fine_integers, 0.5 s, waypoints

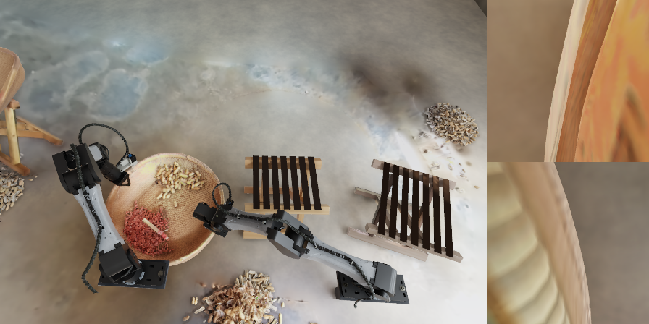R 218 155 113, 16 19 -97, -38 -90 -24, 14. L 392 580 127, 2 -22 -98, -47 -87 18, 14. Camera -98 31 1202, 51 2 -86, 5 -100 1
21818,15546,11285,-28581,5933,-1784,1409,39190,58000,12683,28484,-6995,1051,1414

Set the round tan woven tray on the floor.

21475,16750,10246,-28292,5868,-1842,0,40828,58824,10849,29124,-6679,1611,0
